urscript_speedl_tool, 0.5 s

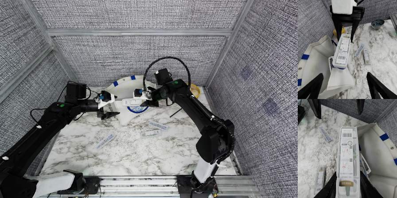R -40 530 420, -74 65 14, -9 -31 94, 40. L -172 503 376, 81 45 37, 24 33 -92, 85. Camera 795, 0 77 64, 100 0 0

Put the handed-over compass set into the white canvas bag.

speedl(in_tool([0.016, 0.017, -0.005, -0.02, -0.02, -0.04]), a=5) # right
rq_move(255) # right
speedl(in_tool([0.027, 0.011, 0.040, -0.03, 0.02, 0.02]), a=5) # left
rq_move(57) # left
